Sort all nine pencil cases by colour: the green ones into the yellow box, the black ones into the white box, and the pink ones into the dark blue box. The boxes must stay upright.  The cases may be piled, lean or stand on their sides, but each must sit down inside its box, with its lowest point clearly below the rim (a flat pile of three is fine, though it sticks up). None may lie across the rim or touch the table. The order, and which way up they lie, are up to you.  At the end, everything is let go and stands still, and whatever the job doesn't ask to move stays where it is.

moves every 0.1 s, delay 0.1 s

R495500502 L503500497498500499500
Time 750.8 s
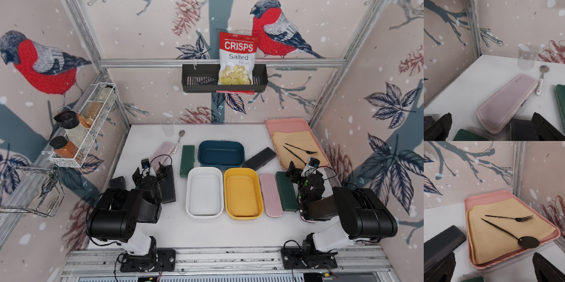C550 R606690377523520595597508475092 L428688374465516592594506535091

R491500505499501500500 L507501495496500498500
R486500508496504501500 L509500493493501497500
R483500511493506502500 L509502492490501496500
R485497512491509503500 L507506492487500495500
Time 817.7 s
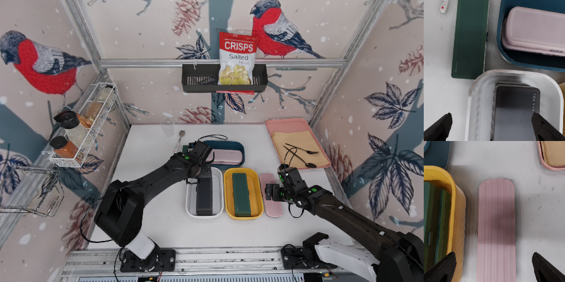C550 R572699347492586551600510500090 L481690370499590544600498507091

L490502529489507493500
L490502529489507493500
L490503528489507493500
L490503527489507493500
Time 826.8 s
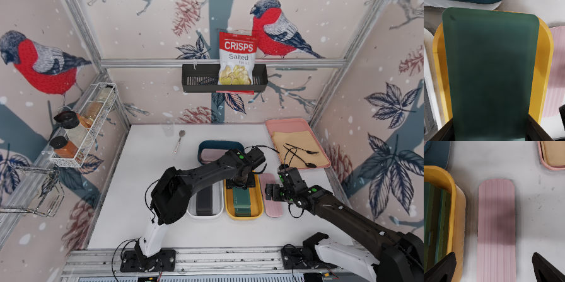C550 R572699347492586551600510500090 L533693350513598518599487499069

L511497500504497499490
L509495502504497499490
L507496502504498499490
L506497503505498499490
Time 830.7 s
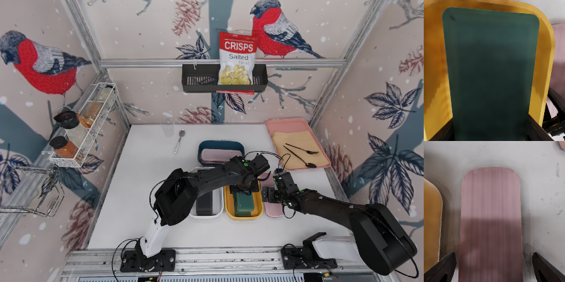C550 R572715352494586551600508499090 L536698350514596523599486501069

R498504504 L498508498499500500515
R498503502 L497508498
R498502501 L496503497498500501508
R498502501 L497495498498500501508
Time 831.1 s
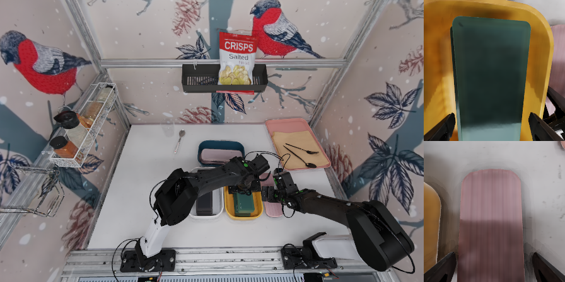C550 R572715353494585552600508499090 L536699349514596523599486501087

R498503501 L495482499
R498502500 L493472500
R499502500500499500460 L482468502
R499501500500499500460 L470469502
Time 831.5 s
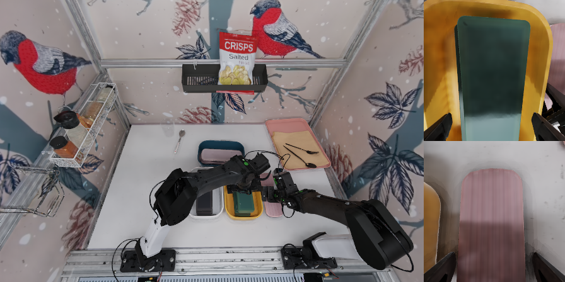C550 R572716353492585552600509500073 L536696349513597522599486501091

R500500500500499500460 L458472503501500500500
R501500500500500500460 L452477504
R501495499500500499460 L453484503502501502500
R501489499 L455488503503501502500
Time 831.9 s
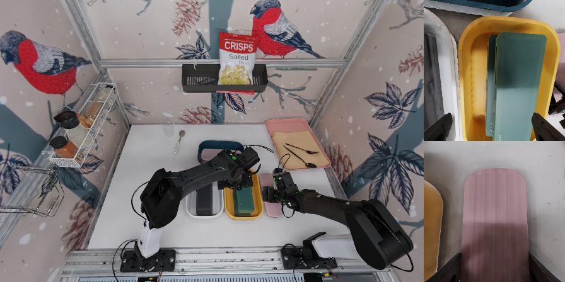C550 R571716353492585552600509500074 L522689351512597523599487503091

R501478500 L456489504504502502500
R499466501 L456487506505502501500
R495455507501499500490 L457486509506501501500
R492451509501498500490 L457487509507501501500
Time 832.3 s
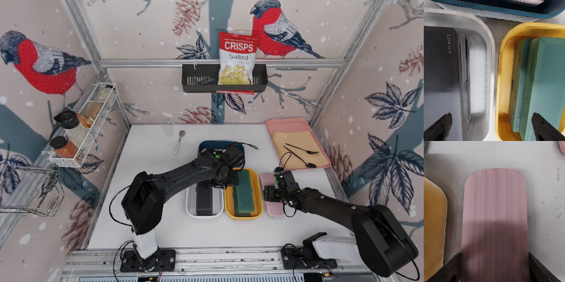C550 R571709353492585552600510501074 L508688351510597524599489504091

R490454508500492498490 L457489509507502502500
R488457506498487497490 L456491508506502503500
R483461507498480496490 L456491509506502503500
R478462510499476496490 L456492509506502503500
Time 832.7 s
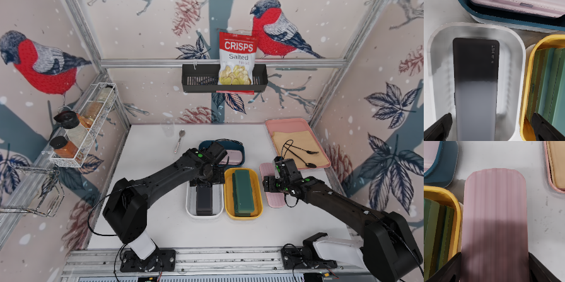C550 R568695358488584552599508510074 L494686353508596527599491504091

R473471514499473496490 L456493508506502503500
R470477516498472496490 L456493508507503503500
R467483518499471496490 L457494508507503503500
R464484521500471497490 L457494508507503503500
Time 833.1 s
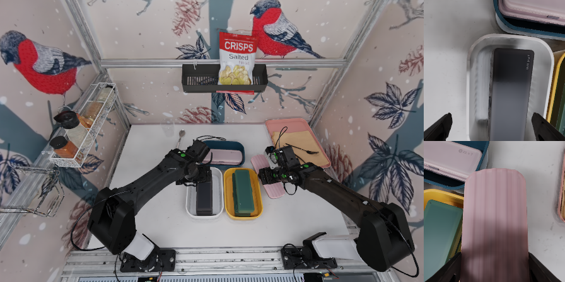C550 R560689365479586547594504534074 L479685355505595531600493505091

R463487522502471498490 L458495508506503503500
R460488522502470498490 L458496508506503503500
R459490522502470499490 L459496507506504502500
R459490522503469499490 L460496507506504502500
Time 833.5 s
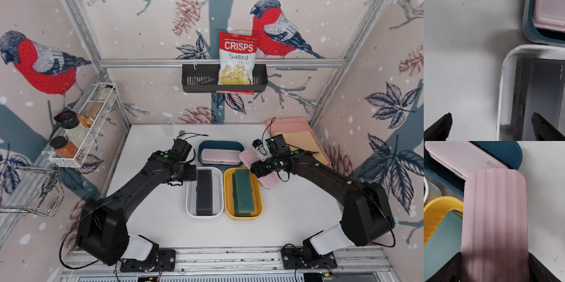C550 R550688374470587540582502557074 L464685357501594535600497507091

R459491522503469499490 L462495507506505501500
R459492520503469499490 L463495507506505501500
R458492520502469500490 L466496507505506501500
R459493518502469500490 L468496507505506501500
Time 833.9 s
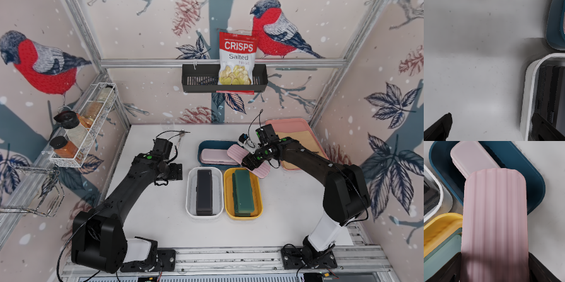C550 R540688384462586533563498578074 L450685358498593537600499508091

R459494517501470500490 L473496507505506501500
R460496515501469500490 L475496506505506501500
R461497512500470500490 L480495505505505500500
R464498510500471499490 L482495505504505500500
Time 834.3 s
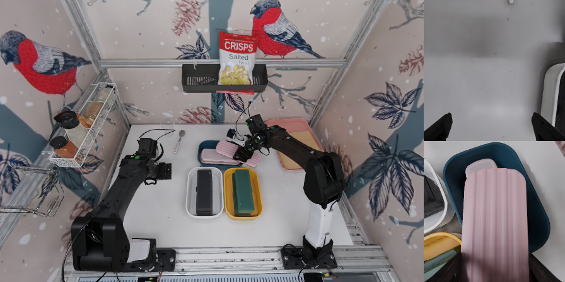C550 R529688394455586525540494592074 L440685359497592539600500507091

R467499506499474499490 L486495505504505500500
R469500503498476500490 L488496504504504500500
R472503500497480500490 L491496505504504499500
R475505498496484500490 L494496505503503499500
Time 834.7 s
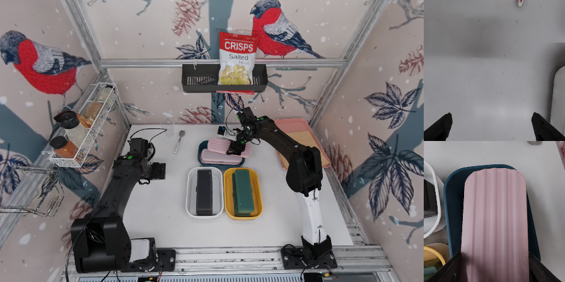C550 R520688402451585518519490598074 L435685360497592540600501506091

R481505492495488500490 L497496504503503499500
R484505490495491500490 L500496504503503499500
R487505490495493500490 L500496504503502499500
R486504493496495501490 L500496504503502499500
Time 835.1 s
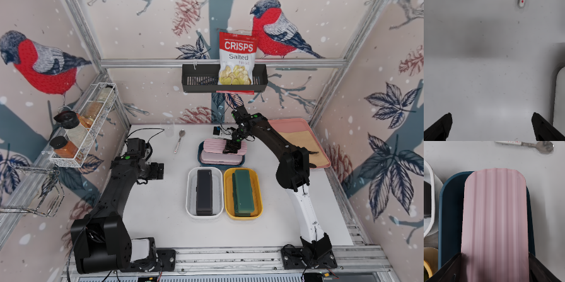C550 R516691404451586513511491599074 L434685360497592540600501504091

R488503492496496501490 L500496504503501499500
R490504489496497501490 L501497504503501499500
R490504490496497501490 L501497504
R490505491496497502490 L500497502
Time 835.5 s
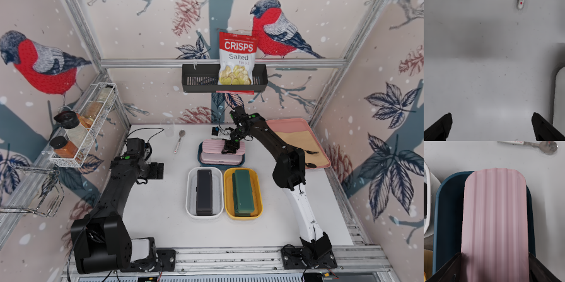C550 R515692404451586512509491599074 L434684361498591541600500503091

R490507491496497502490 L500498501
R491508491497497502490
R491505492497498502490
R491503491497498502490
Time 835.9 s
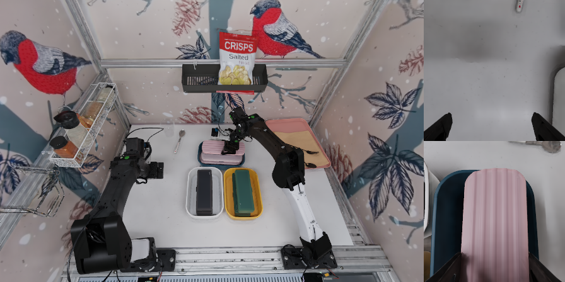C550 R515695404451587511509493599074 L434684361499591542600500503091

R491497492498498502490
R491497492498498502490
R491497492498498502490
R491497492498498502490
R492497492498498502490
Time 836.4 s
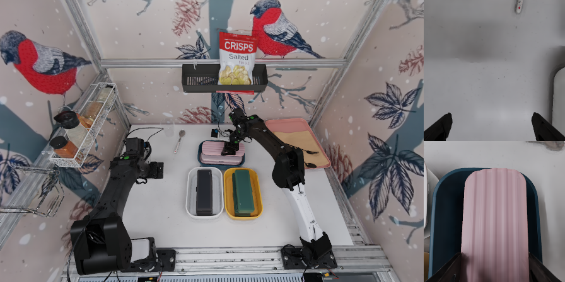C550 R514695403451586510508493599074 L434683361499590543600500503091

R495498494
R499498497
R501499499
R502499499
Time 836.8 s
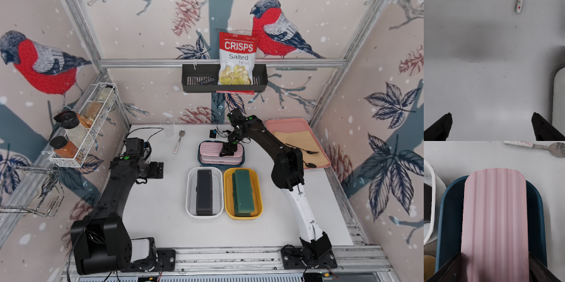C550 R512695402449586508506494600074 L434684361499591542600500503091

R502499500
R502498501
R502499501
R501498501
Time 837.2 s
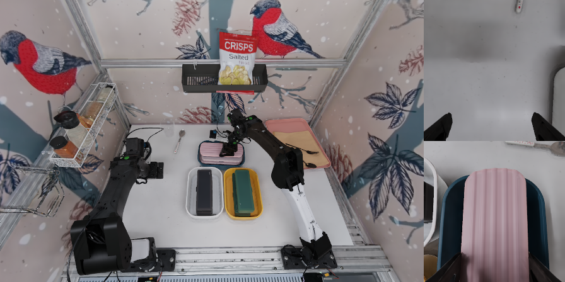C550 R512695401450586508506495600074 L434684361499591542600500503091

R501498502
R500498501
R500498502
hold
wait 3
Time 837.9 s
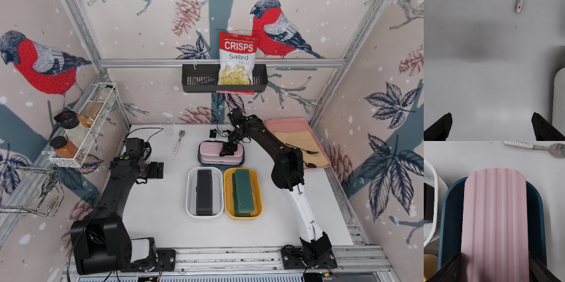C550 R512694402449586508506494600074 L434684361499591542600500503091

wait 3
R501507500498500500490
R501512501496500500490
R500520501493500500490
R500527500491500500490
R502528497492501500490
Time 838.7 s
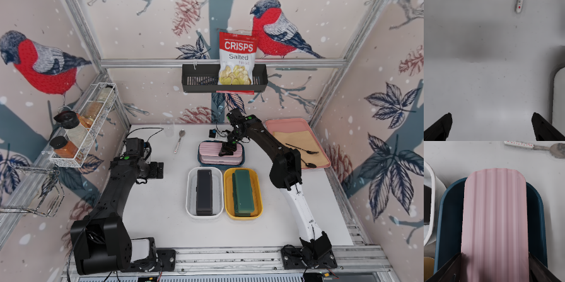C550 R511697403449586506506497600074 L434684361499591542600500503091

R504525496494501499490
R504518497497501500490
R502511501
R504508502500501499516
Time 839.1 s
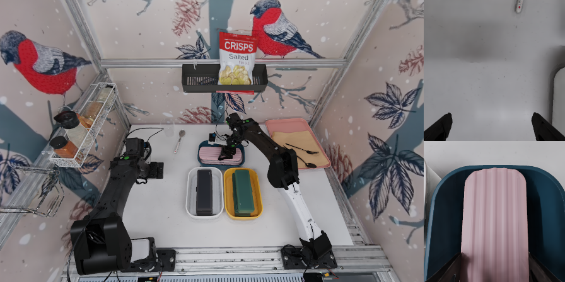C550 R511703401448585501506502600074 L434684361499591542600500503091

R505506501500501498516
R505506501500501498514
R505505501
R505500501
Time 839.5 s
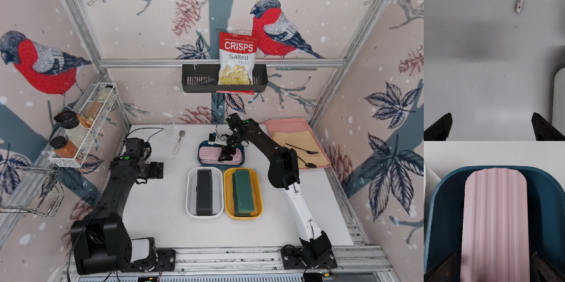C550 R511703401448585501506502600088 L434684361499591542600500503091

R505495501
R508484499
R511476498
R521479492498502497500
R529482488498503497500
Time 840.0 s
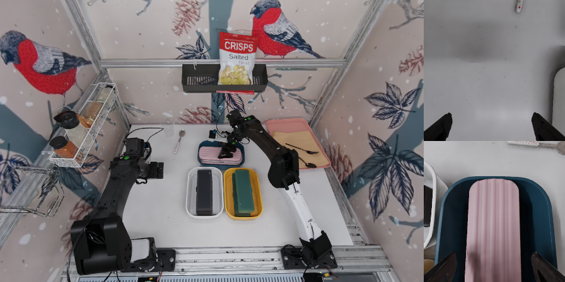C550 R511696402447585503506500600088 L434684361499591542600500503091

R536486484497506497500
R536478488501508498500
R533473493506513500500
R532475494507517500500
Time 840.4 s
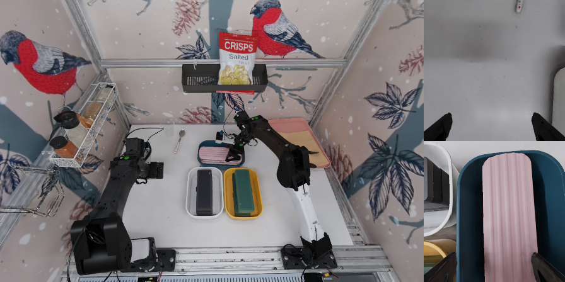C550 R522695395450587500513507599088 L434684361499591542600500503091

R536479493506522499500
R538479496506525498500
R541481496505527498500
R543482495505529497500
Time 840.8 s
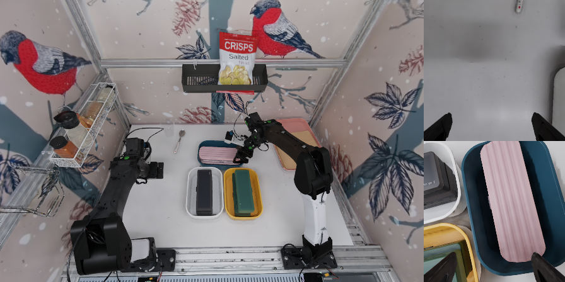C550 R533690389453587511533506594088 L434684361499591542600500503091

R544485493504529497500
R545487492504530497500
R546489492503530497500
R547491491503530497500
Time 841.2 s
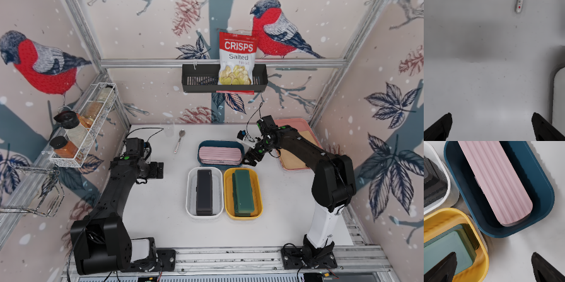C550 R546687384459588523557505582088 L434684361499591542600500503091

R547492490503530497500
R547494488502530497500
R547494488502530497500
R548495488502530497500
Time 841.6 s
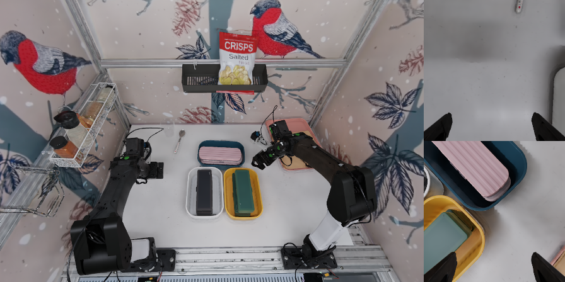C550 R558685379469589532577504564088 L434684361499591542600500503091

R549497487502530497500
R549499486501530497500
R548499485501530497500
R548499484501529497500
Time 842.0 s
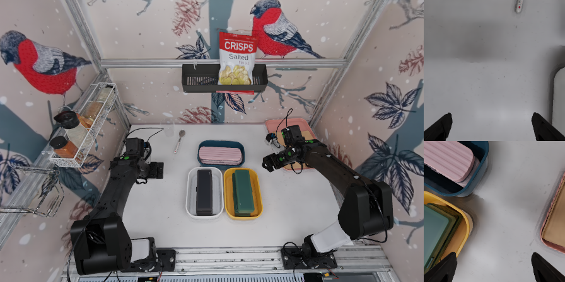C550 R572684374480590538592504540088 L434684361499591542600500503091

R546500484501528496500
R544501484500526496500
R531502488500519496500
R529503487499515497500
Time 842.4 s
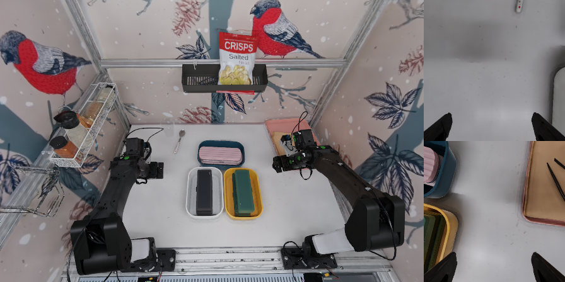C550 R583683371490590542598503517088 L434684361499591542600500503091

R527503486499513497500
R525503487499511497500
R523502487500509497500
R520503488500507497500
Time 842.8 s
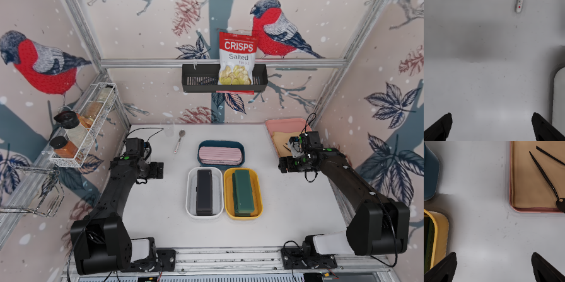C550 R588683369493591542600504508088 L434684361499591542600500503091

R520503488500506497500
R515503491500504497500
R513503492500503496500
R513503491500502496500
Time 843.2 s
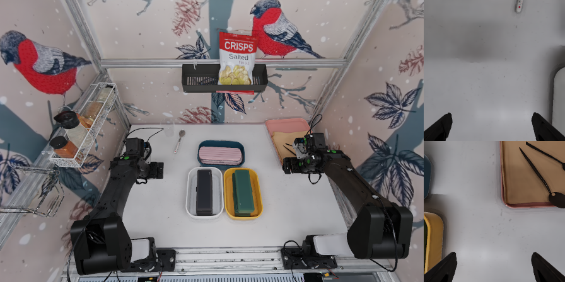C550 R591683367495591542600504504088 L434684361499591542600500503091

R515503490500502497500
R513502491500502497500
R512502492500501496500
R510503491500500496500
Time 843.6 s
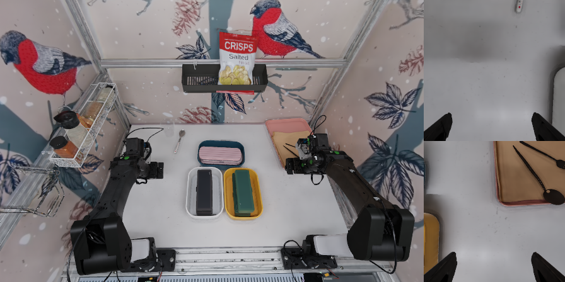C550 R594683366496591542600503502088 L434684361499591542600500503091

R510503492500500496500
R508503492500500497500
R506503494500500497500
R505503494
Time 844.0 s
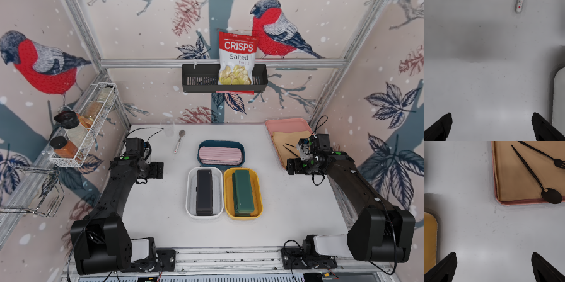C550 R595683366497591542600503502088 L434684361499591542600500503091

R505503494
R505503494
R505502495
R504501498
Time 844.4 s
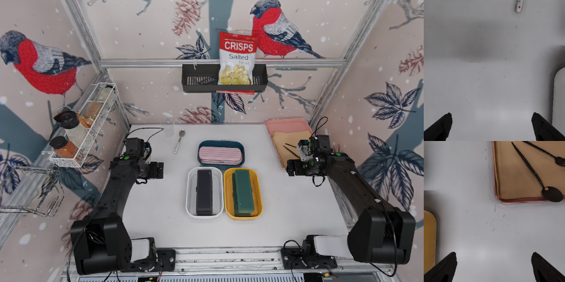C550 R595684364497591542600502502088 L434684361499591542600500503091

R503500500
R503500501
R502500501
hold
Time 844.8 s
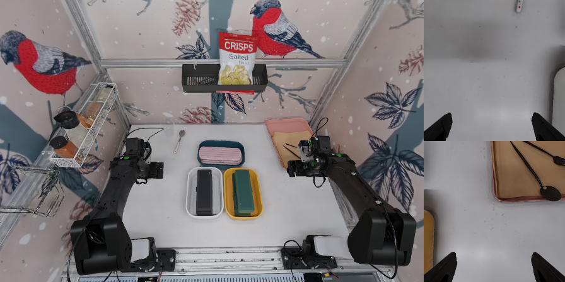C550 R596684364498591542600501502088 L434684361499591542600500503091

hold
hold
hold
hold
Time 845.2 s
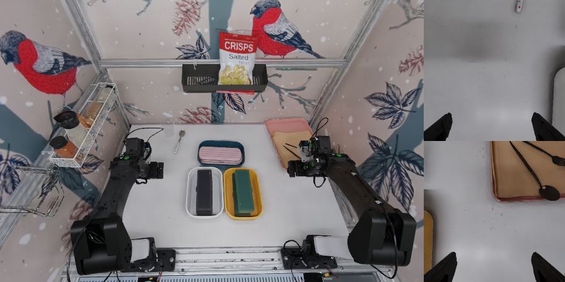C550 R596684364499591542600501502088 L434684361499591542600500503091

hold
hold
hold
hold
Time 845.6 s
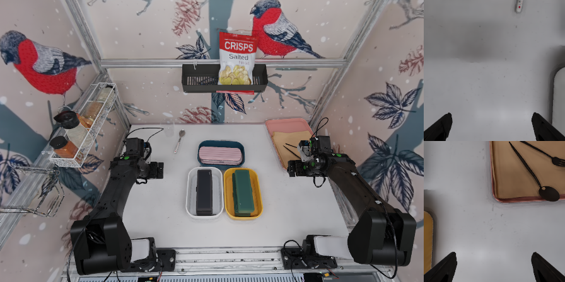C550 R596684364499591542600501502088 L434684361499591542600500503091

hold
hold
hold
hold
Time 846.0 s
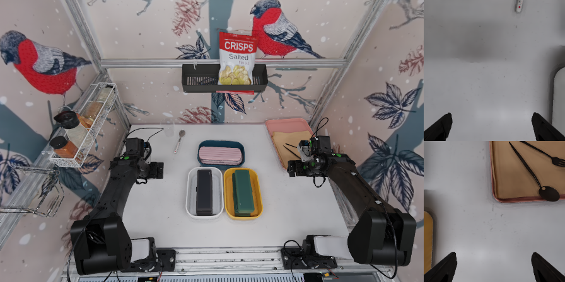C550 R596684364499591542600501502088 L434684361499591542600500503091

done
